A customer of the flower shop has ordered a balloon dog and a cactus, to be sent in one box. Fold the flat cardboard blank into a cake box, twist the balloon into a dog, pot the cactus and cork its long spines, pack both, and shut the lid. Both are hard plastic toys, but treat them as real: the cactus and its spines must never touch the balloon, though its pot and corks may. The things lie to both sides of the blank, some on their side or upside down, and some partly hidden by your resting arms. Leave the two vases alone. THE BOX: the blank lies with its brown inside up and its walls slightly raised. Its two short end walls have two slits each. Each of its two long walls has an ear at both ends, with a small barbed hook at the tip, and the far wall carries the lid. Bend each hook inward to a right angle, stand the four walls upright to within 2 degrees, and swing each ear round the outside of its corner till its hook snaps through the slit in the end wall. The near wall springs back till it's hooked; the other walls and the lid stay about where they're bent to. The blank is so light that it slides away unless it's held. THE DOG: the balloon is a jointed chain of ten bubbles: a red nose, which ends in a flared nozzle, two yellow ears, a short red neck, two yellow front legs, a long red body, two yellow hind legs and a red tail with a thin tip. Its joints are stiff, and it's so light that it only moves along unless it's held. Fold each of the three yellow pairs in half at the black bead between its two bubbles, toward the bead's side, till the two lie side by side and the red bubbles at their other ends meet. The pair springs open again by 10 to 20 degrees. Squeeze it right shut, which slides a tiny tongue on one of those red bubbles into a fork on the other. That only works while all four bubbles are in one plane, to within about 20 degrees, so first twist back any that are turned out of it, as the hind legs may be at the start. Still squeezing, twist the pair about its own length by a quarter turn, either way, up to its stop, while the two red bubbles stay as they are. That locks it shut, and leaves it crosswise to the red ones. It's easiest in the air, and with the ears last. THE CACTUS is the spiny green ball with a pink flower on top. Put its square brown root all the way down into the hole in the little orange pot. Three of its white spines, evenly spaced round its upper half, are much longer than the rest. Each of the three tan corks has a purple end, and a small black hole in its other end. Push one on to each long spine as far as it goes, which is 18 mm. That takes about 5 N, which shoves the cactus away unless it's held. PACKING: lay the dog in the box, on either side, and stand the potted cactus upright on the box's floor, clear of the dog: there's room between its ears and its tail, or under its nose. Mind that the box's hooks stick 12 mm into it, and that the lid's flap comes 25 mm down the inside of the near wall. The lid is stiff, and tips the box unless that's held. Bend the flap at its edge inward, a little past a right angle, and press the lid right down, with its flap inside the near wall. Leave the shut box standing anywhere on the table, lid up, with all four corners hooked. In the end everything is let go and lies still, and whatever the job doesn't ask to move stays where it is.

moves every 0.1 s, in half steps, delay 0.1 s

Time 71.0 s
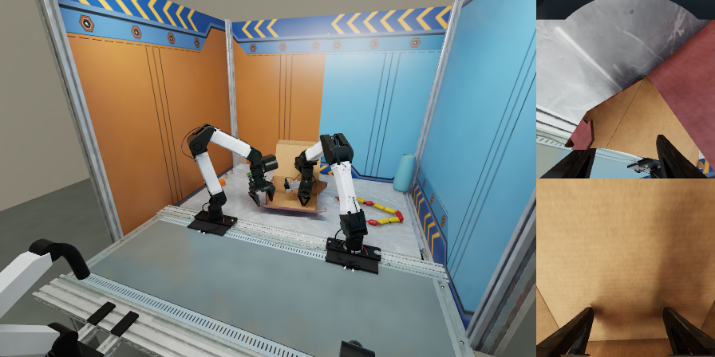C523 R550651539496600502523499597080 L499638514520598493584487553069

R505564492492498496500 L523464583519504529500
R505564492492498496500 L516476577519504527500
R505564492492500496500 L513484563515504522500
R505564492492500496500 L513490557514504514500
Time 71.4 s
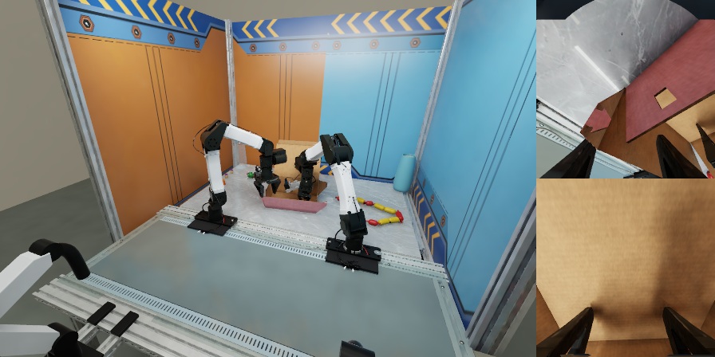C523 R550651539496600502523499597080 L502633524504600498586498551069

R505564492492498496500 L515494550512504508500
R505564492492498496500 L515496546510502505500
R505564492492498496500 L514498542510502505500
R505564492492498496500 L514498537508502504500
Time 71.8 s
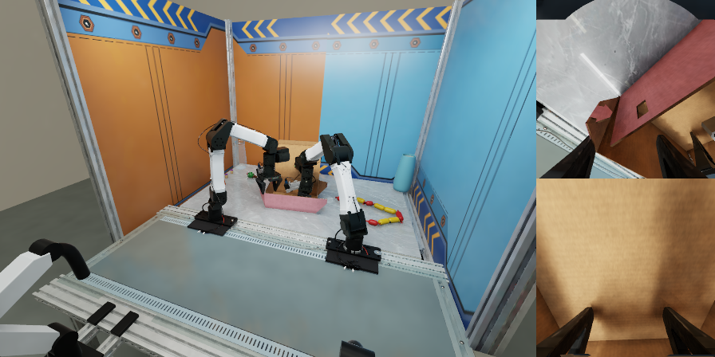C523 R550651539496600502523499597080 L503632529499600499586502551069

R505564492492498496500 L514498537508502504500
R505564492492498496500 L515500533507502502500
R505564492492498496500 L516500526509516501494
R505564492492498496500 L520500518508530499494
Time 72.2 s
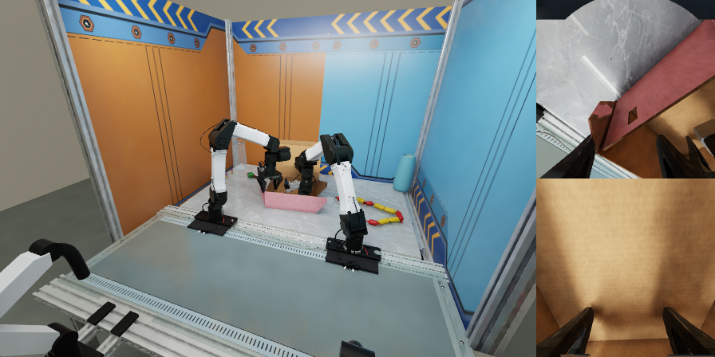C523 R550651539496600502523499597080 L503632532496600500586503550068

R505564492492500496500 L521500516507528497500
R505564492492500496500 L521500516507520497500
R505564492492498496500 L519500516507510497500
R505564492492498496500 L516500515506506498500
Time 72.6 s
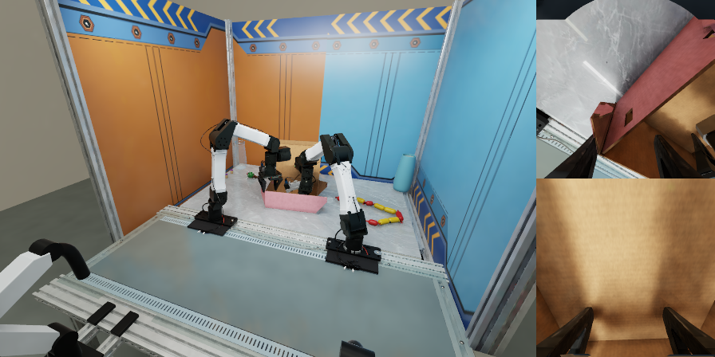C523 R550651539496600502523499597080 L503632533496600501591503542064

R505564492492498496500 L516500515506504498500
R505564492492498496500 L516500515506504498500
R505564492492498496500 L516500515507504497500
R505564492492498496500 L516498515507504497500
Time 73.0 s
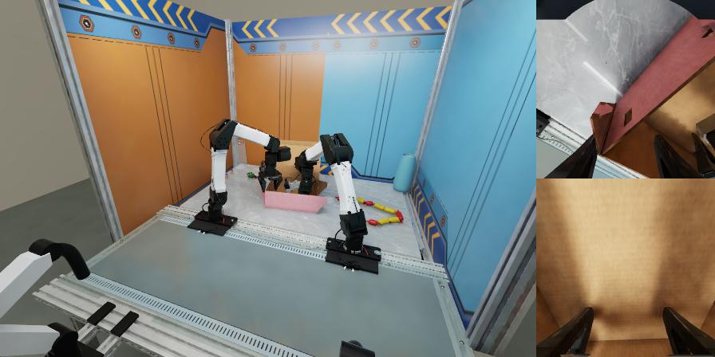C523 R550651539496600502523499597080 L503632533496600501591503541064

R505564492492498496500 L516500515506504498500
R505564492492500496500 L516500515506504498500
R505564492492500496500 L516500515507504497500
R505564492492498496500 L516498515507504497500
R505564492492498496500 L516498515507502497500
R505564492492498496500 L516498515506502498500
R505564492492498496500 L516498515506502498500
R505564492492498496500 L516500515507502497500
R505564492492498496500 L518498515507502495500
R505564492492498496500 L516498515507502497500
R505564492492500496500 L520500514507520497493
R505564492492500496500 L521500511507536495493
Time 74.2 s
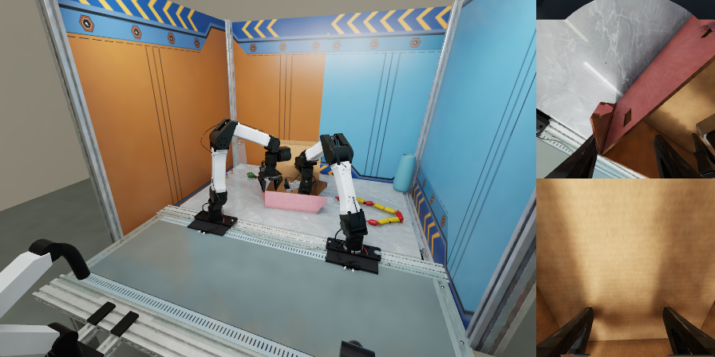C523 R550651539496600502523499597080 L503632533496600501592504540062

R505564492492498496500 L520500507507546495492
R505564492492498496500 L518500504507552495495
R505564492492498496500 L515500505507550495493
R505564492492498496500 L513500506506550493495
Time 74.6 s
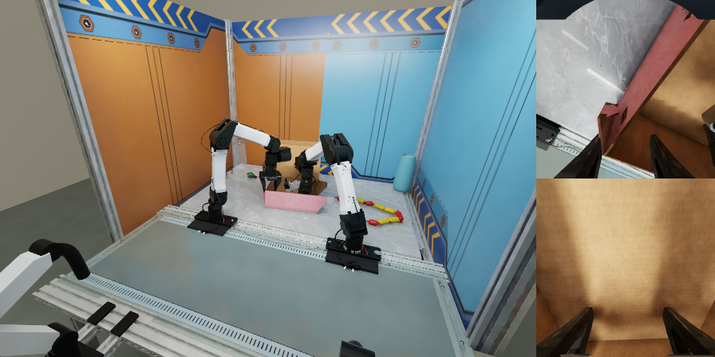C523 R550651539496600502523499597080 L503632532495600501597505522052

R505564492492498496500 L514500510508542493493
R505564492492498496500 L514498510508536493495
R505564492492500496500 L512496515508528493500
R505564492492500496500 L509496518507524491500
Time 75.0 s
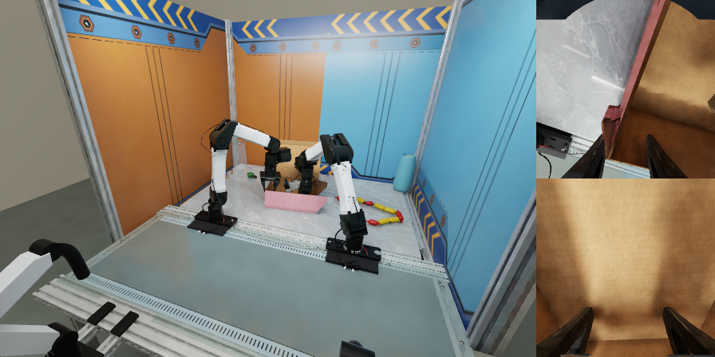C523 R550651539496600502523499597080 L503632532495600501600505504045

R505564492492498496500 L503496518507522491493
R505564492492498496500 L500494517508520493493
R505564492492498496500 L497494514506522493489
R505564492492498496500 L497494510506522493492
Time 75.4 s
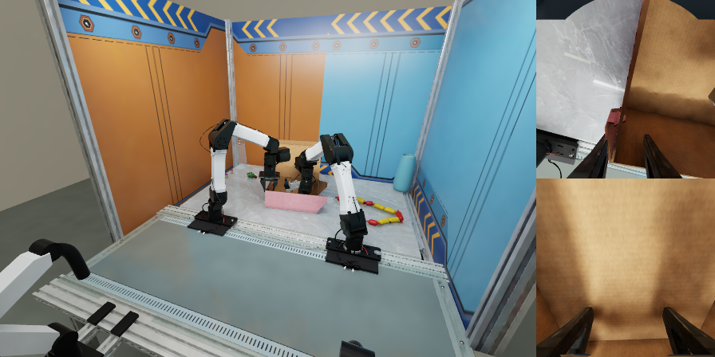C523 R550651539496600502523499597080 L502633532496600501600504494037

R505564492492498496500 L496494506506524493487
R505564492492498496500 L497494503506524493491
R505564492492498496500 L498494505506522493487
R505564492492500496500 L498494507504520494491
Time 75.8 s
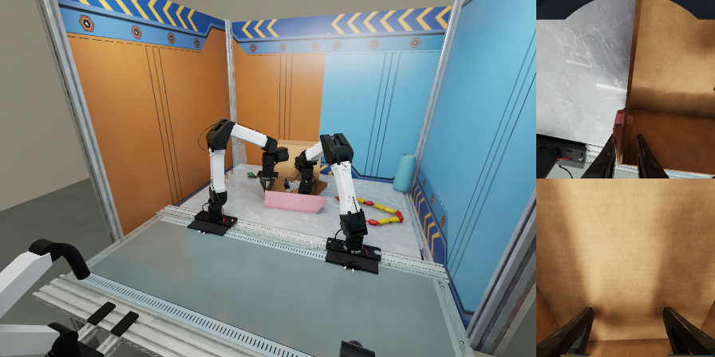C523 R550651539496600502523499597080 L500633532497600502599503485022

R505564492492500496500 L500494506504516494481
R505564492492498496500 L504494505504512494485
R505564492492498496500 L508494504504508492500
R505564492492498496500 L506496504504502494500
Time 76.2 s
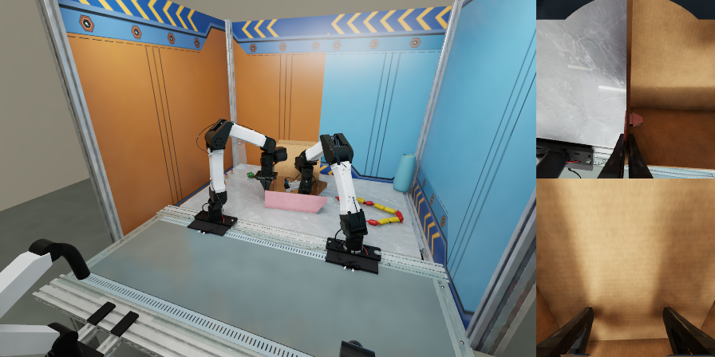C523 R550651539496600503523499597080 L499633533498600502597503478005

R507564491492498496500 L506494504505502496500
R505564492492498496500 L506494504505502496496
R505564492492498496500 L506494504505502496496
R505564492492500496500 L505494507505502496496
R507564491492500495500 L505494507505502496496
R505564492492498495500 L505494507505500496496
R505564492492498496500 L506494504505502496496
R505564492492498496500 L506494504505502496496
R505564492492498496500 L507494506505502496496
R505564492492498496500 L505494507505500496496
R506526498492496495500 L505494507505500496496
R504490505492494495500 L507494506505502496496
R517454500494496496500 L507494506505502496496
R531420497497496497500 L505494507505502496496
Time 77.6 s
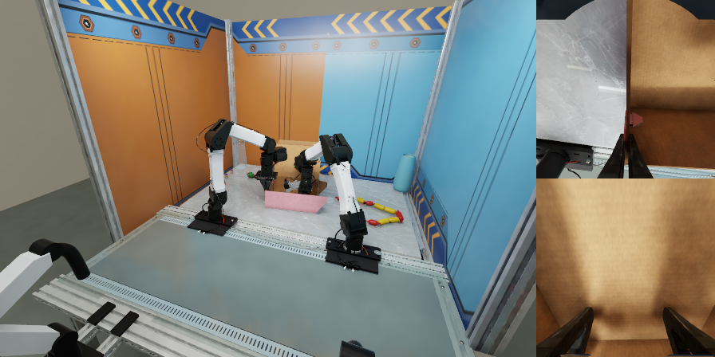C523 R550651540497600501523500597080 L499633533499600502597502478005

R542390486 L500494506506500498496
R551366487 L500494504
R551352487 L500494504506502498520
R549354482 L498494505506500498520
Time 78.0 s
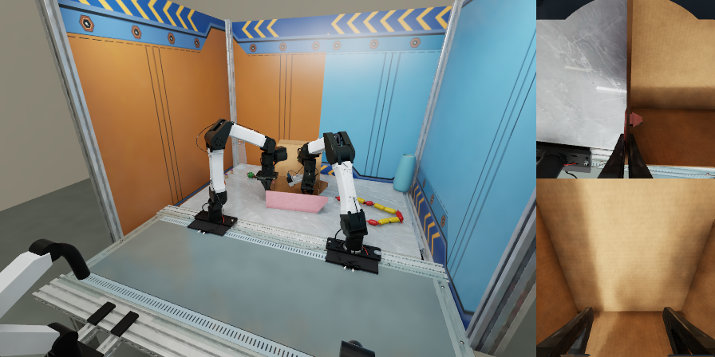C523 R554639540498600500523501597080 L500633533500600502597500478007

R553396482496526508460 L498494505506500498515
R559434482492558518460 L495496504
R561464486491584527460 L494464502
R555470494494598534460 L492432501
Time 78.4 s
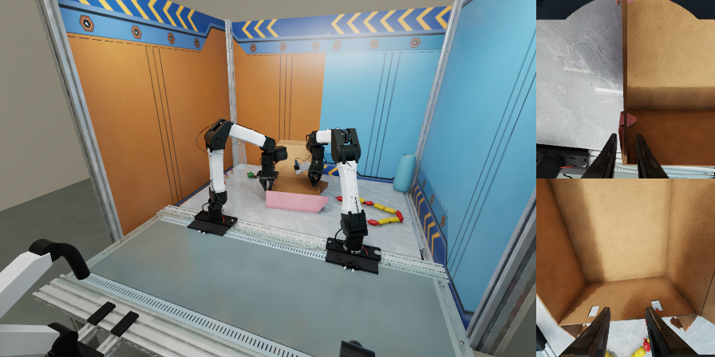C523 R563626540495600500537502593037 L501632533502600503597499478023

R544468496497602537469 L511432511503540503540
R537466503500606539492 L526446522503578503540
R535464513502606540500 L531474527503610507538
R535466519503608542500 L534496528500626513518
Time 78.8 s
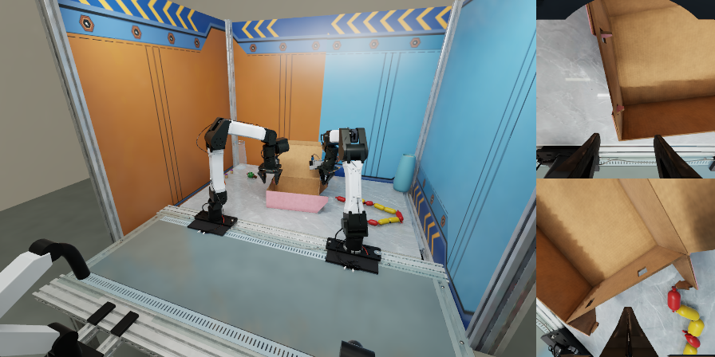C523 R574625539482598501578513562000 L505623536506600505591497459067

R532466539502604544500 L537500531501634515509
R531466559499600549500 L542494533500638511500
R518468594497584555500 L544490533501640508500
R508474625495570560500 L544492531499642509500
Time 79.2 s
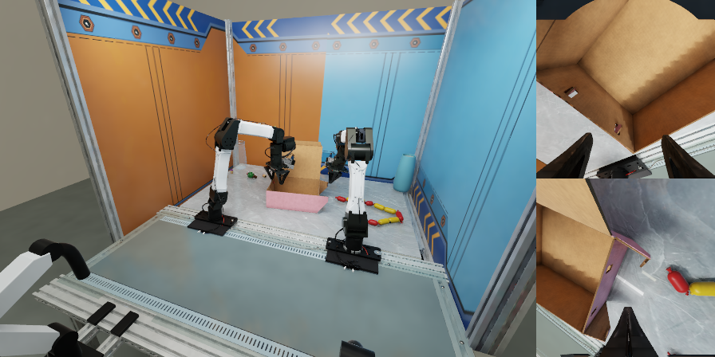C523 R582623543469594512595529514000 L513622542504600504550501414080

R500508624492550559500 L535524525499630509500
R490534598489538555500 L529554521499616509500
R485524552489524540500 L513592512498580507500
R485498527497514527500 L508614510500548504500
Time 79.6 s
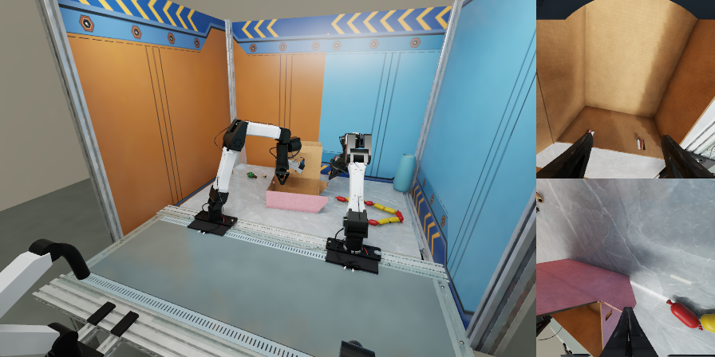C523 R585628562453586518586549487000 L519625546503600501493502400080

R489472515504506518500 L505624507499526503500
R492466512509504512500 L511618511500514500500
R493468511508502510500 L516594513502508495500
R495472510508502510500 L516572513504504494500
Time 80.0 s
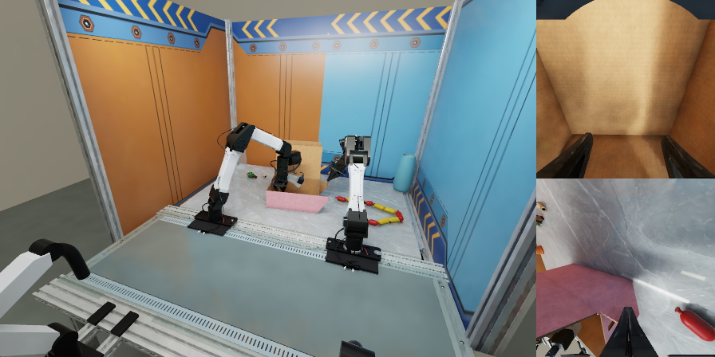C523 R583630563449584517582554482000 L518643546499600499478499402080

R495472510508500510500 L512542510502502495500
R497472510507500508500 L510524509
R497474510509500507500 L504516505
R496476508507500508500 L498516501
